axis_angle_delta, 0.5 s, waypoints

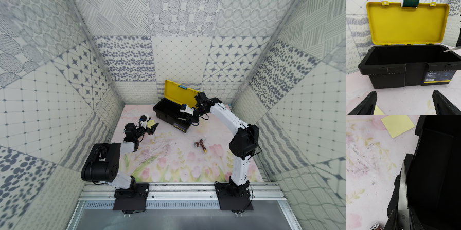R 416 -51 186, 12 56 -82, 97 -25 -2, 16. L 405 201 173, 77 -63 -10, -63 -78 1, 79. Camera -44 61 802, 63 -1 -78, -1 -100 1

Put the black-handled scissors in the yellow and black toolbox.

right position: 6.5 2.6 0.8; rotation: 0.18 -0.17 -0.97 13.8; gripper: 0.0
left position: 0.0 0.0 0.1; rotation: 0.31 0.51 0.80 0.5; gripper: 8.0
